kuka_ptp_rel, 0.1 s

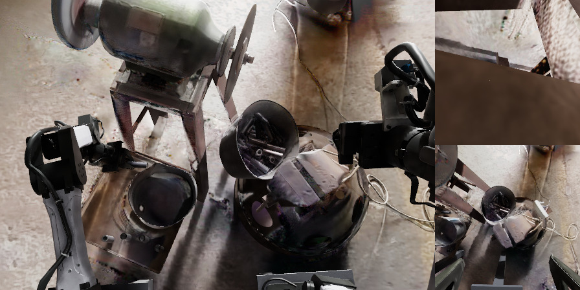R joints -13 76 99 -84 -7 -11, 274 -276 600, 51 1 -86, 1 -100 -1, 92. L joints 12 175 112 -38 29 -70, 415 241 16, -6 -50 -86, 100 -10 -1, 20. Camera 96 -9 1099, 33 -4 -94, -6 -100 2

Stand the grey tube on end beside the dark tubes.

L: PTP_REL {A1 0.11, A2 -1.13, A3 -0.77, A4 -0.46, A5 0.17, A6 0.14}
L: GRIP(0.0)
